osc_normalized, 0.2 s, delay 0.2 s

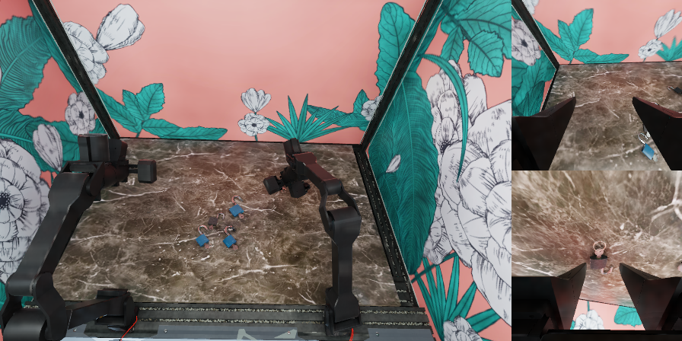R 482 -170 41, 33 20 -92, -49 87 1, 50. L 352 298 285, 78 -3 -62, -4 -100 0, 86. Camera -146 -57 876, 64 -1 -77, 1 -100 2

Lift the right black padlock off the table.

[0.012, -0.004, -0.016, 0.005, 0.000, -0.033, -0.15, 0.000, 0.000, 0.000, 0.000, 0.000, 0.000, -1.00]
